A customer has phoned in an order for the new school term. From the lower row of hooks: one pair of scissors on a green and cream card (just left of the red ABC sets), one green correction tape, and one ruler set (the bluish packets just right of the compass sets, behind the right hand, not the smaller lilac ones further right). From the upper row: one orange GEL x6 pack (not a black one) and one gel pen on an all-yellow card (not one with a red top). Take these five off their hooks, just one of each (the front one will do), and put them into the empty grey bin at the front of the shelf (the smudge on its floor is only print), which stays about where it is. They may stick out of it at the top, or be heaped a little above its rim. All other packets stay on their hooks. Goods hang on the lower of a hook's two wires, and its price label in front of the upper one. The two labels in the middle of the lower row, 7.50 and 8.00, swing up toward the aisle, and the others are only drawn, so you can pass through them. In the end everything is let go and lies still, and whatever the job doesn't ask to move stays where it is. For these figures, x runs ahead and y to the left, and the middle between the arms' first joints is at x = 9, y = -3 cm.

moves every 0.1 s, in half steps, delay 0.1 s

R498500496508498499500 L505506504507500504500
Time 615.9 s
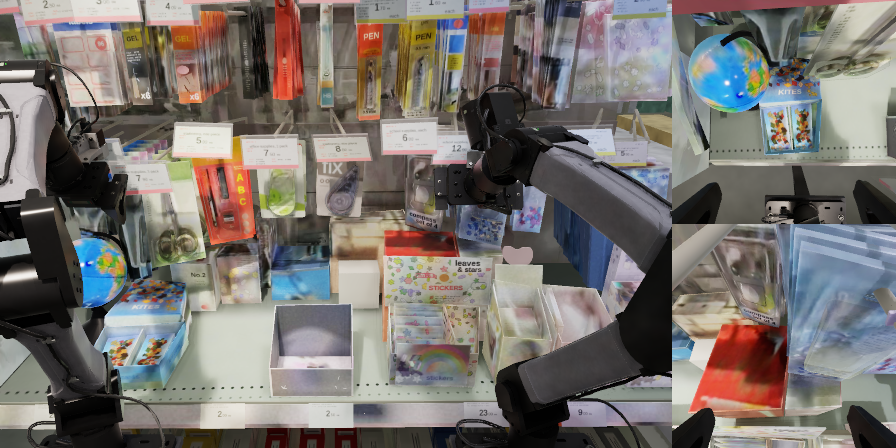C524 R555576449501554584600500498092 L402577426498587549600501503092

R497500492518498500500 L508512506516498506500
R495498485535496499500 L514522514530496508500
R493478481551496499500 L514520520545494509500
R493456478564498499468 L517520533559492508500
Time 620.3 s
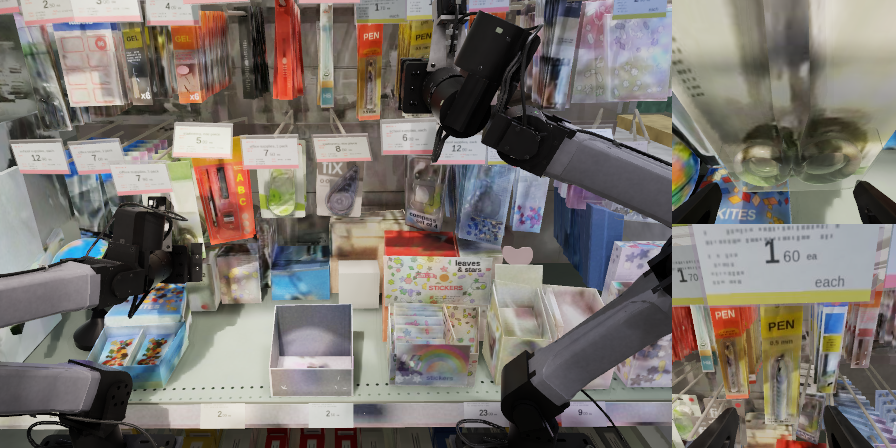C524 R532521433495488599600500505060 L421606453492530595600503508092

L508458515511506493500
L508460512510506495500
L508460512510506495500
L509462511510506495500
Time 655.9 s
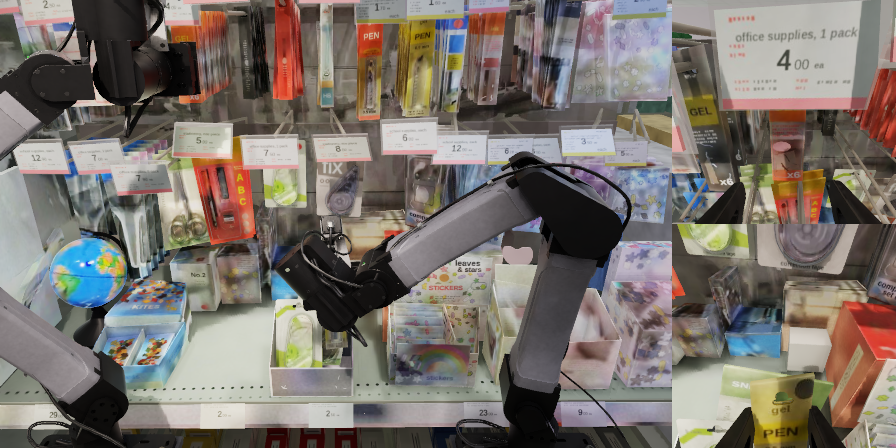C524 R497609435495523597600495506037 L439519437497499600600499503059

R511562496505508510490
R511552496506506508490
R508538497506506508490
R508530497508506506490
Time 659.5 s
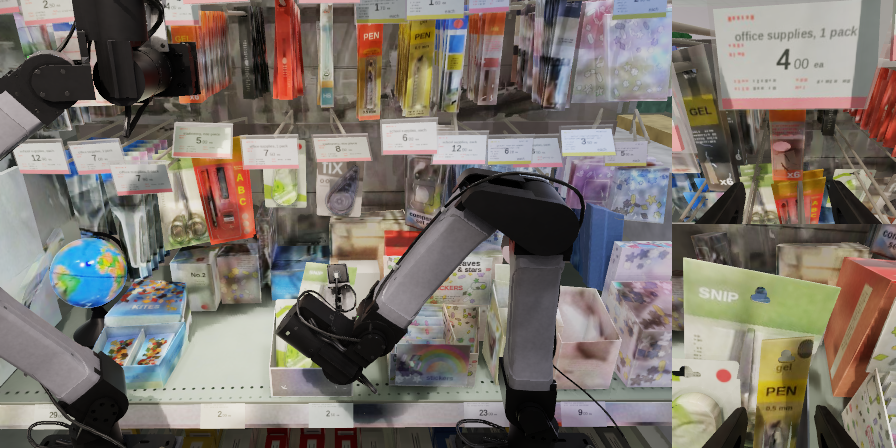C524 R499624431497523597600495504053 L439519437497500600600499503059

R514442475508500509512
R515434479511498509500
R520430488513496509500
R528434495515492507500
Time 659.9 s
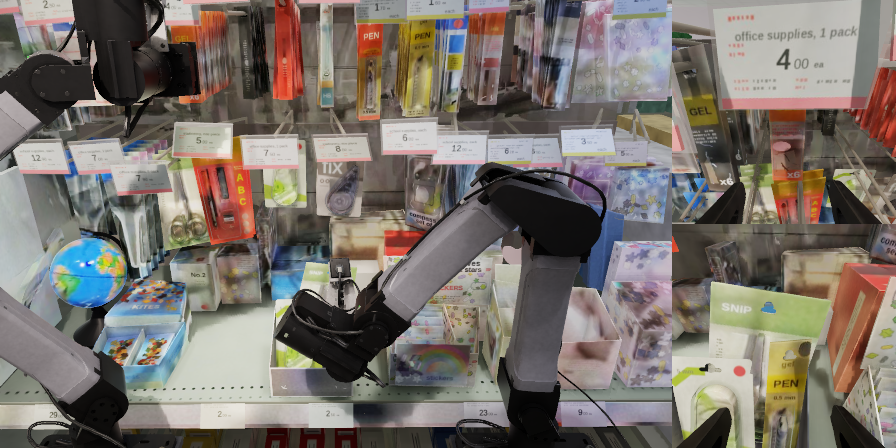C524 R499617426493523597600499508070 L439519437497500600600499503059

R538434501516492503500
R536424504519492506500
R546410513519496511500
R561404518519498511500
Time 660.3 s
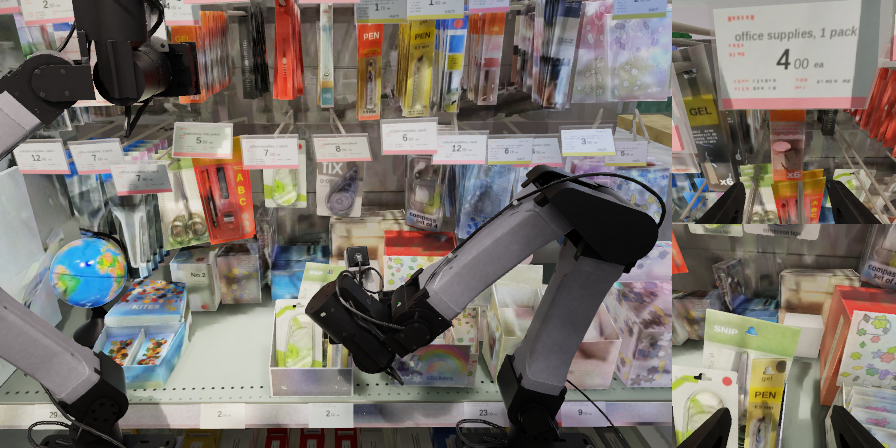C524 R506610426487517598599496514070 L439519437497500600600499503059

R587402527518506510500
R602402529518508510500
R611416524516510506500
R615430519516510503500
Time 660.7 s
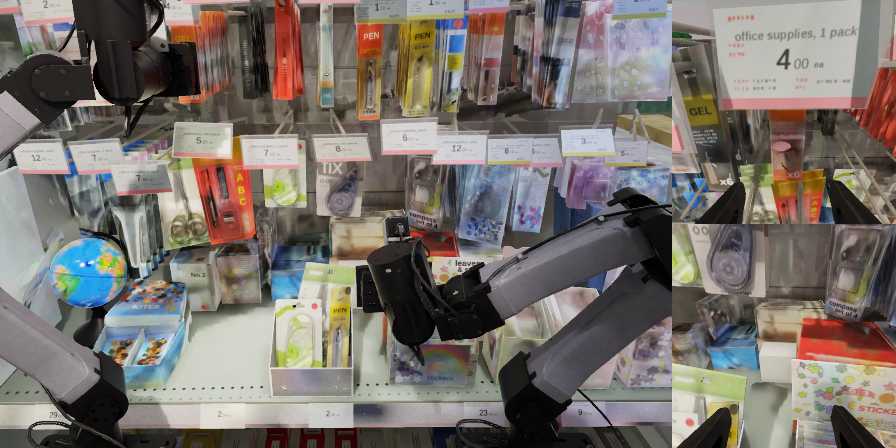C524 R524596430492507599600501508070 L439519437497500600600499503059

R611448518514510499500 L501488508
R608464518514510493500 L501478517
R594480522512510489500 L499456528
R583488526510508488500 L507440538501506498500
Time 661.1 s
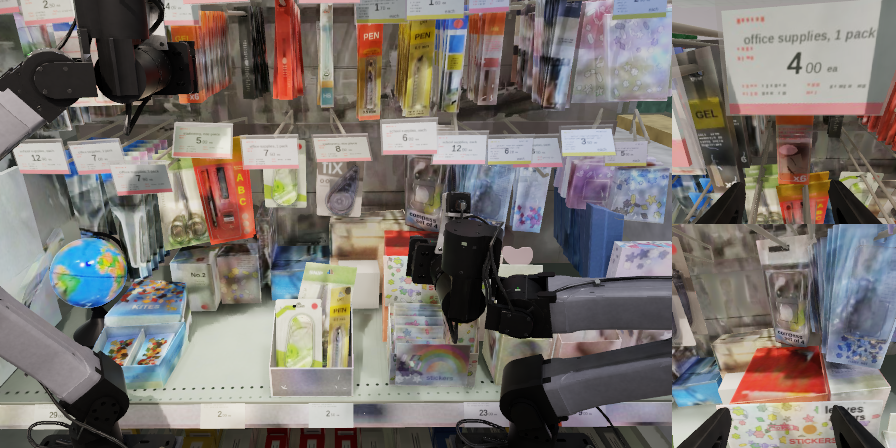C524 R545587434505498600600507495070 L437517440493500600600500507059

R569492527509506487500 L511436543501508498500
R565492526509502489500 L515442544500512500500
R550490524509498492500 L517460541499514502500
R542492525509494492500 L519474537499514502500
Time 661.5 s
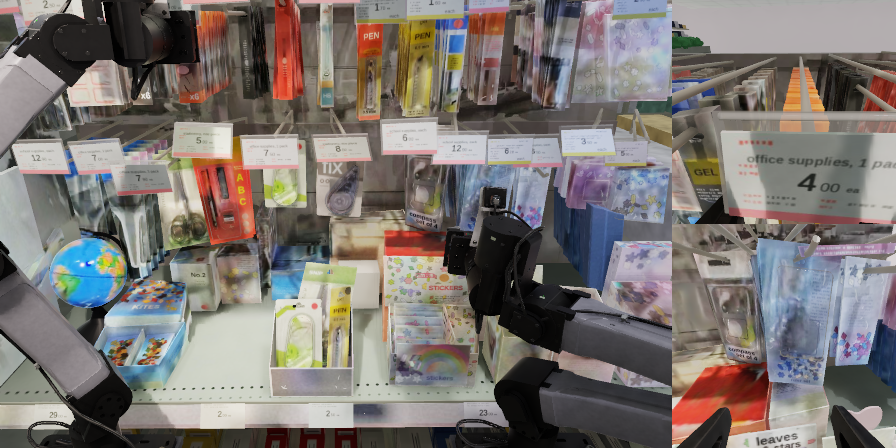C524 R562586438520494598598503480070 L437508448491500600600499509059

R521492528508488494500 L521488531500514503500
R511490530508484497500 L515486523503512500500
R492486528508482499500 L511482515504510498500
R485484527510482501500 L511480512505510497500
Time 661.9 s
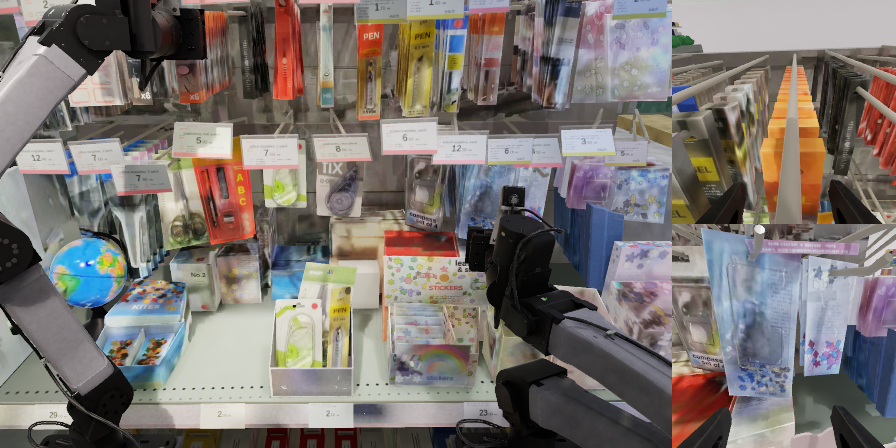C524 R570588443524494597597498476070 L438509453493502600600501507059

R479480519512482502500 L510478506505508497500
R482470509515486505500 L509478502505508497500
R486464501519490506500 L507478498505506497500
R489462501518492507500 L505480497505506497500
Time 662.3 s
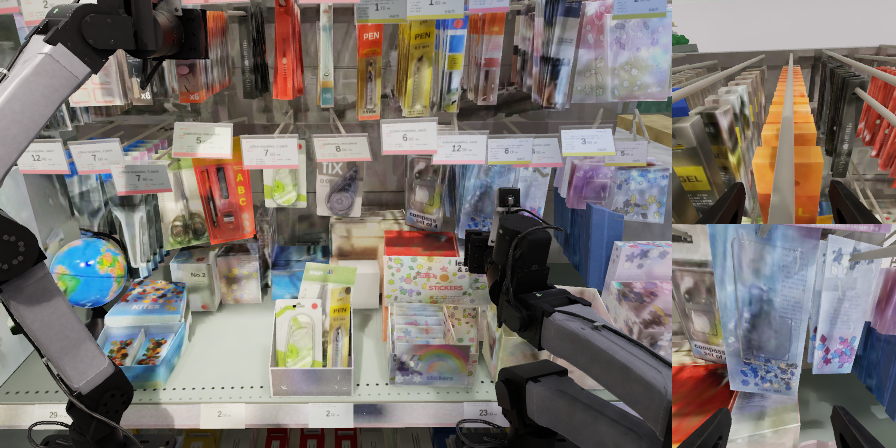C524 R568590445519497598598496481070 L438509454495503600600501505059

R490464499518492507500 L505480497505504497500
R492466501516494506500 L505480497505504497500
R493468499516496506500 L504482498505504497500
R498474499512498505500 L504488498
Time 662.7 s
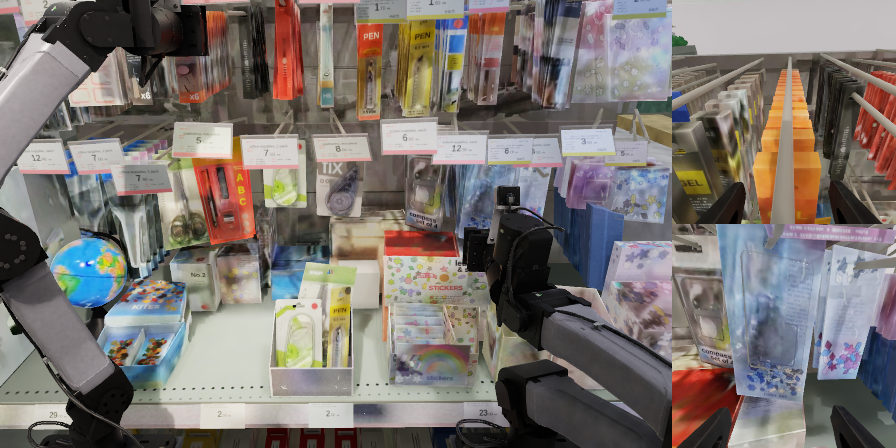C524 R567588445517493598599498483070 L439507454496501600600500504059

R498482499509498505500 L503494500
R498492499 L501494498
L500494500
L500494500
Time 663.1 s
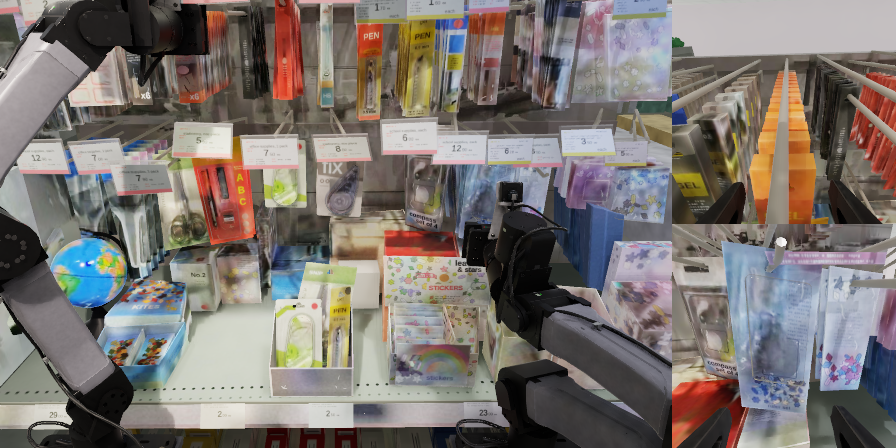C524 R567585445515489598599501484070 L439507454497501600600500503059

L500494500
L500494500
L500494500
hold
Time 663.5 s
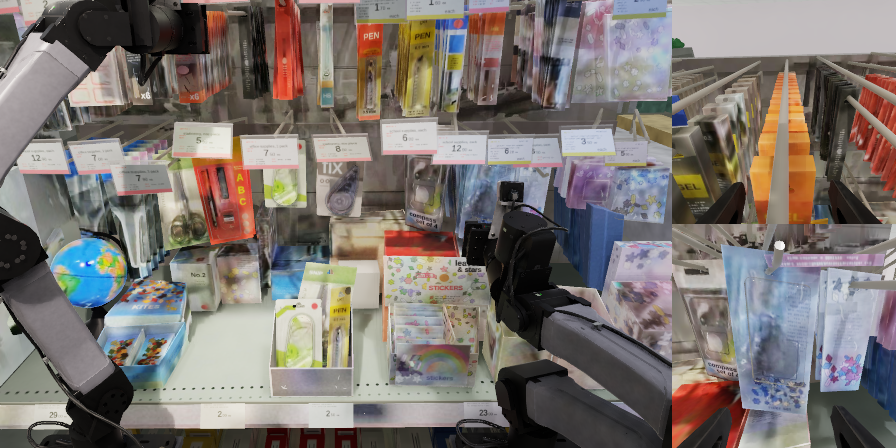C524 R567585445515489598599501485070 L439507454498501600600500502059

hold
hold
hold
L500500500500498500460
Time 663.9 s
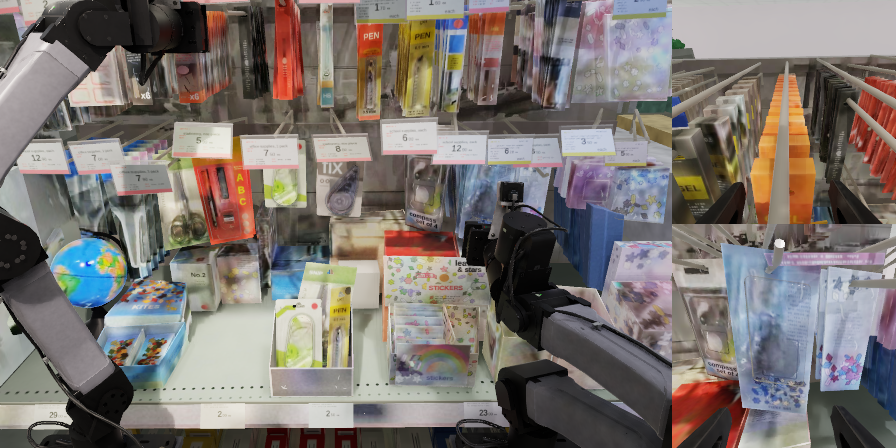C524 R567585445515489598599501485070 L439506454498500600600499502059

L500502500499498502460
L500502500499498502460
L497502500499498502466
L497502500499500502466
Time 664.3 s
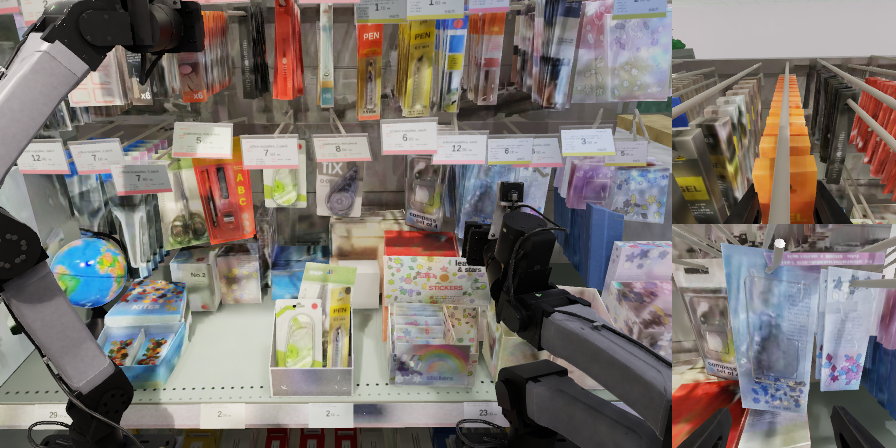C524 R567585445515489598599501485070 L439506454497500600600499503034

L500502500499500502466
L500500494
L499500489
L495496478
L496496471
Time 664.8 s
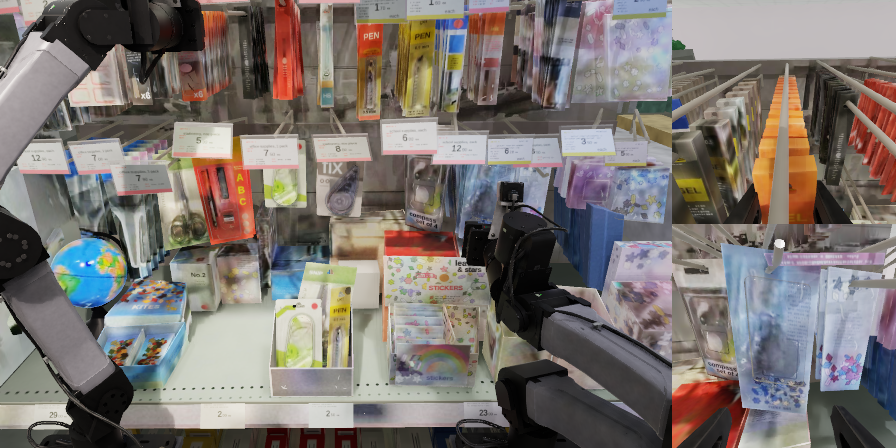C524 R567585445515489598599501485070 L440505454498499600600499502034

L491496464
L487498463497496503490
L484502457496494505490
L482502453496494505490
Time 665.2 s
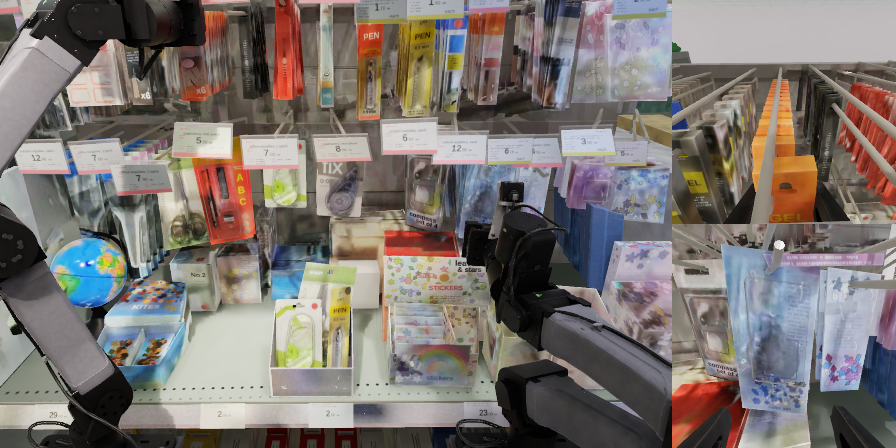C524 R567585445516489598599501485070 L441503449499498600600498501034

L480506449496494505490
L483504446
L487504450
L477504465
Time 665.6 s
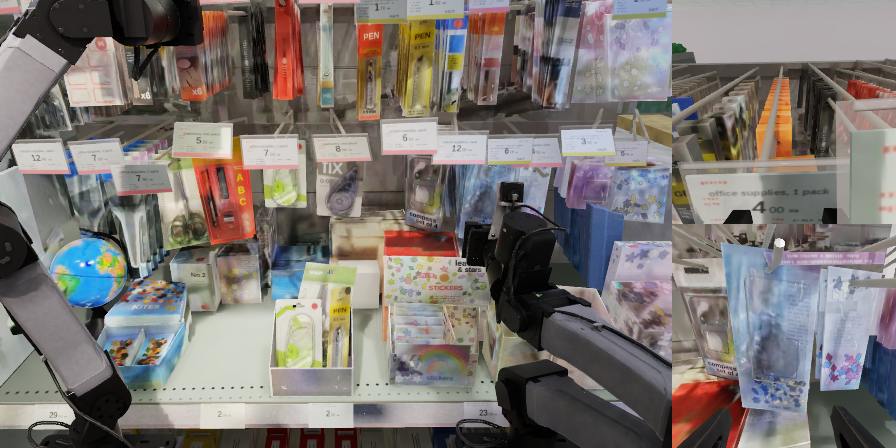C524 R567585445515490598599501485070 L443503443500499600600499500034

L471504478499492502490
L472504484499492502490
L473504488499494502490
L475504489
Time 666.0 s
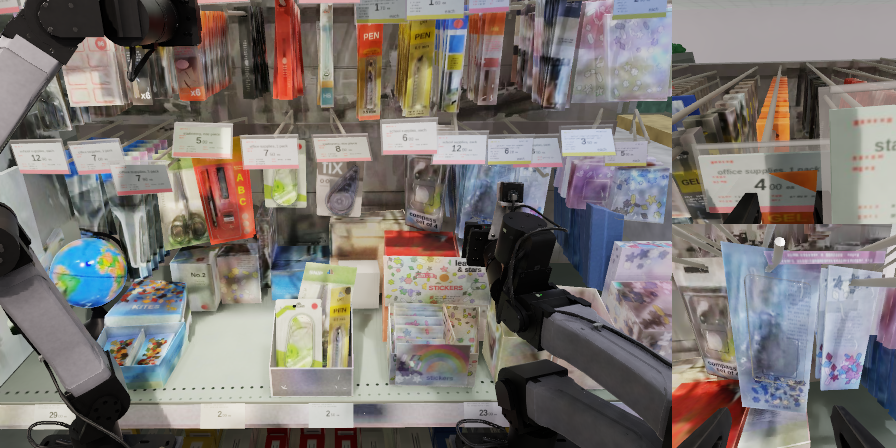C524 R567586445515490598599501485070 L442503441499499600600500501034

L476504488
L476504488
L479504490
L487504494
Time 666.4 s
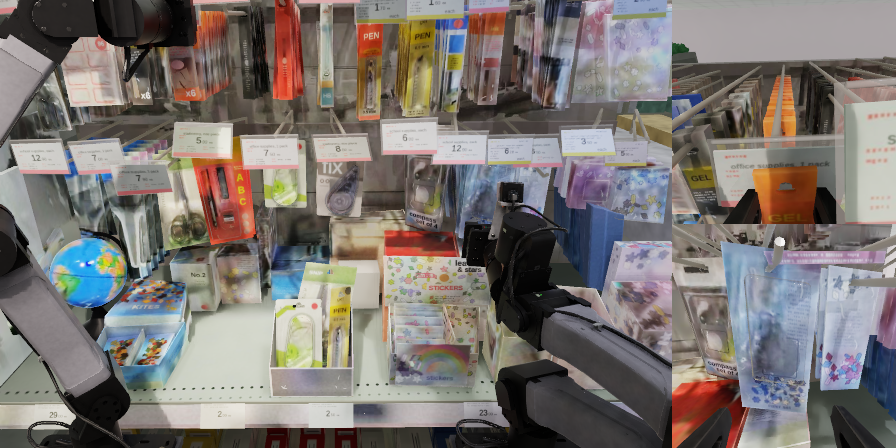C524 R567586445515490598599501485070 L440503440498500600600500502034

L496502499
L505504504
L512508508
L515508507
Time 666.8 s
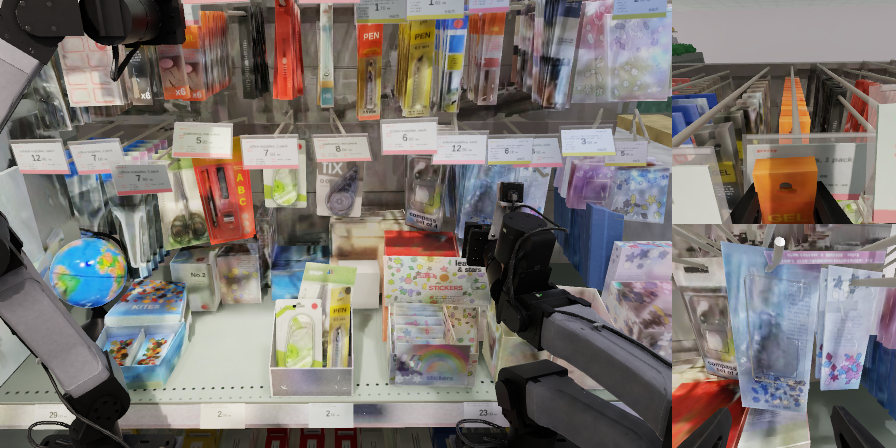C524 R567586445515490598599501485070 L437503439496499600600499504034

L515506507
L512502505
L509502505
L506500502
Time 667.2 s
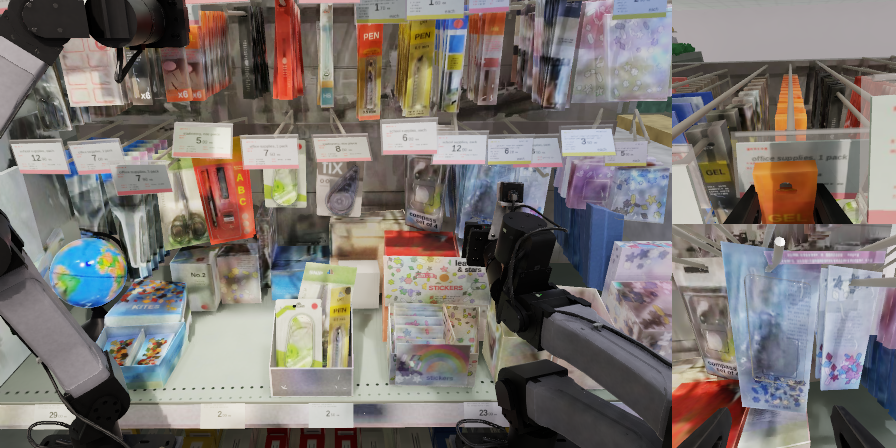C524 R567586445515490598599501485070 L439504440496500600600501504034

hold
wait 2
L509510489497502497490
L516522482494504498490
L531548473491504498490
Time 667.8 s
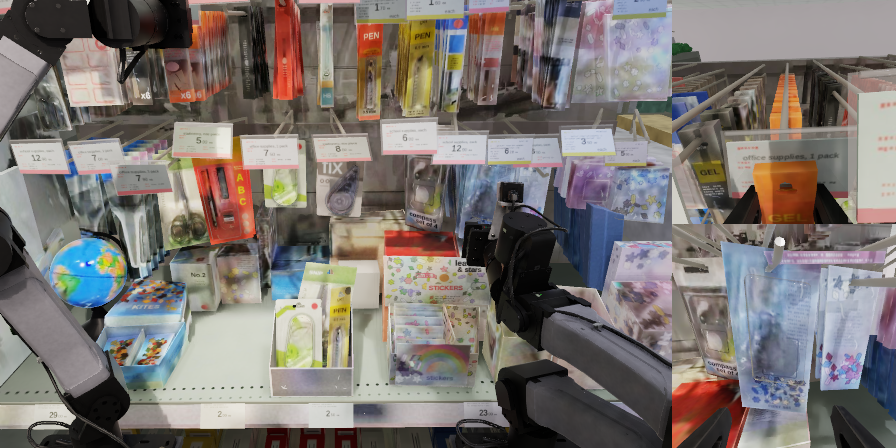C524 R567586445515490598599501485070 L441504439500500600600500500034

L535572472489500501490
L545598472486498501490
L546608476487496497490
L548626481487494497490
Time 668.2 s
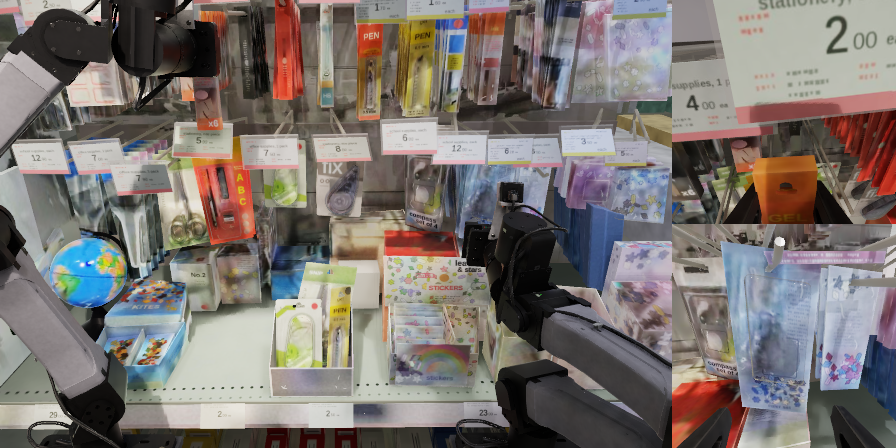C524 R567586445515490598599501485070 L454518434507507599600502493034

L551636483488494495490
L545640481491492495490
L538640480494492492490
L530634483493490489490
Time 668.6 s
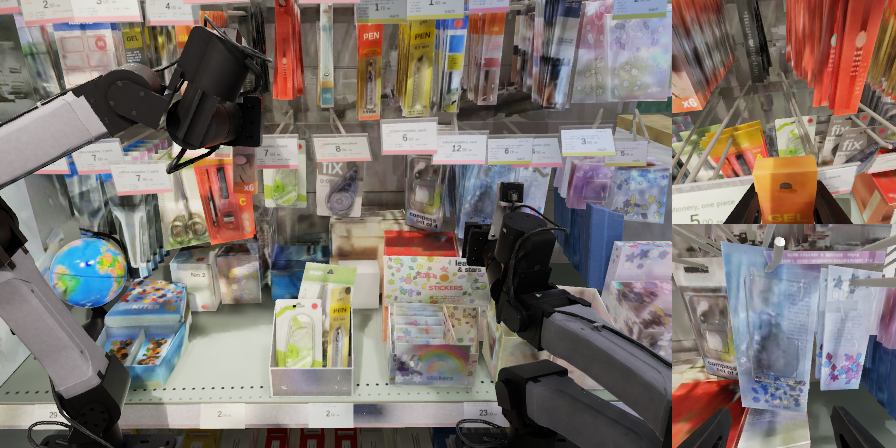C524 R567586445515490598599501485070 L466541431509515598599506490034

L526628488493490486490
L524618499492486485490
L529622506489486488490
L531624513485484490490
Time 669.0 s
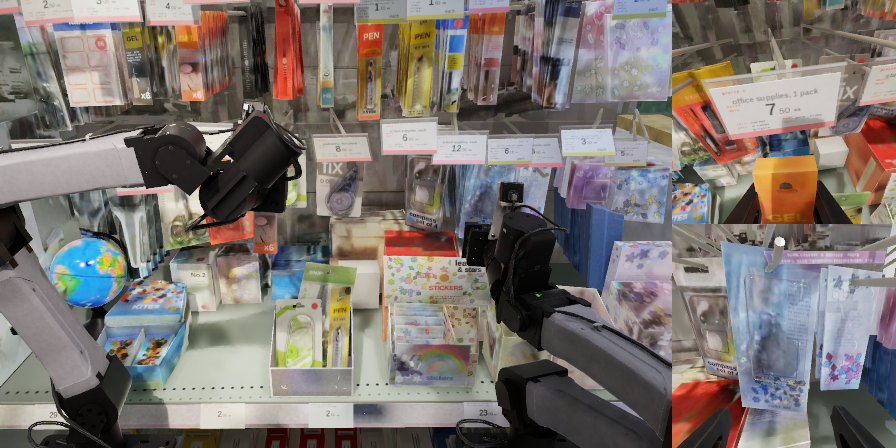C524 R567586445515490598599501485070 L473567430507523597600505492034

L527626518482484490490
L520620517482484490490
L509618518484482491490
L501606514488484490490
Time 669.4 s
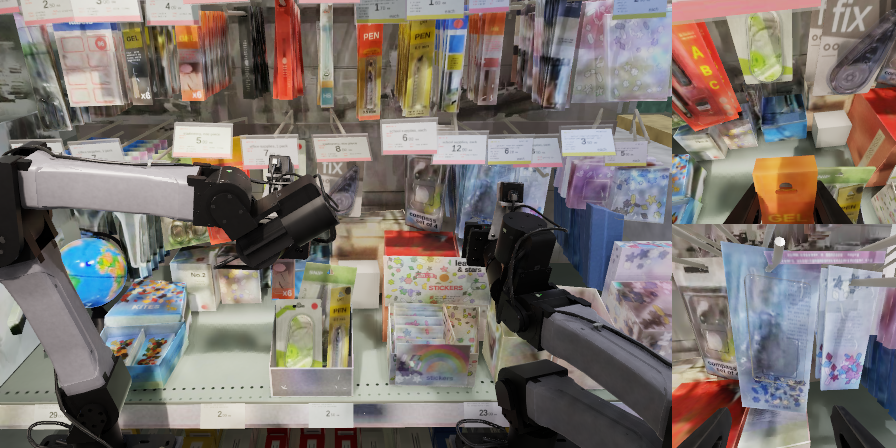C524 R567586445515490598599501485070 L478587431501532595600505497034

L497598510492488491490
L494590508497490492490
L495584506500492494490
L496580505502494494490
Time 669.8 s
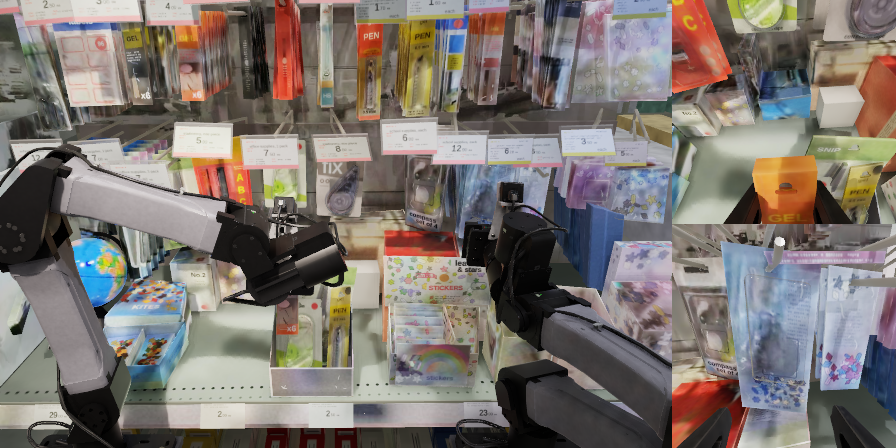C524 R567586445515490598599501485070 L478604431499537593600503500034

L494580500502494494490
L493574499502496494490
L493570496502496494490
L491562495504496495490
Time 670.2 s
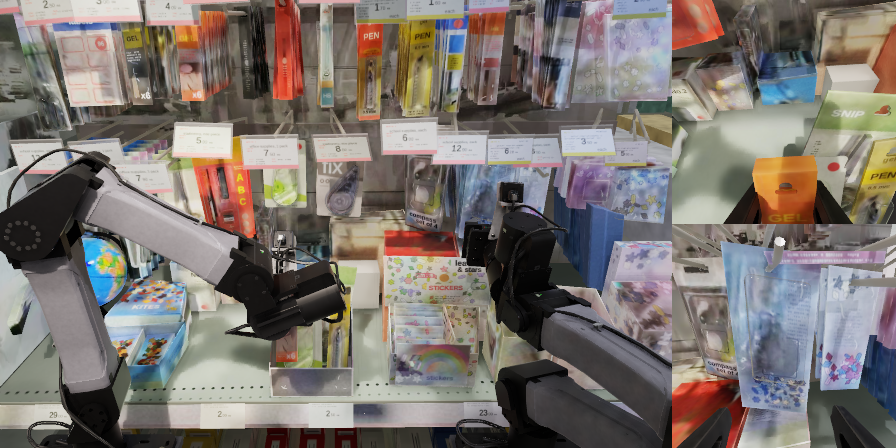C524 R567586445515490598599501485070 L476617431497537593600503502034

L492554494504496495490
L492540494504496495490
L490530497505496497490
L491518498504496498490
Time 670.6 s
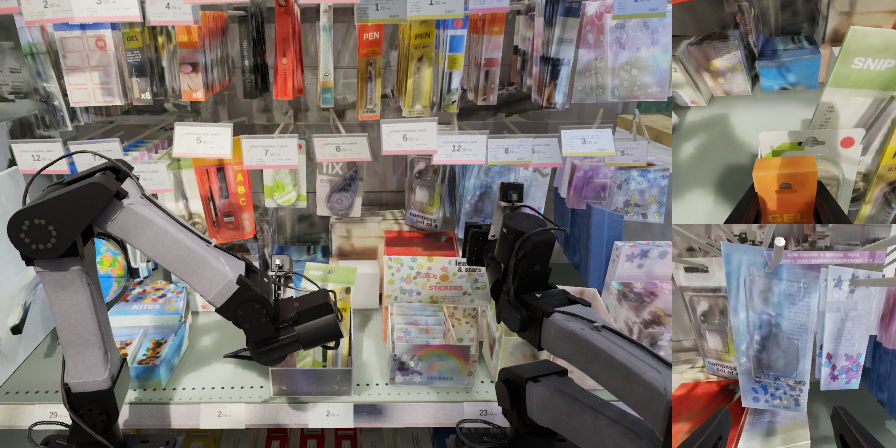C524 R567586445515490598599501485070 L476625430498538593600500502034

L490514499
L490506499506498502490
L490504499505498504490
L490502499506498505490
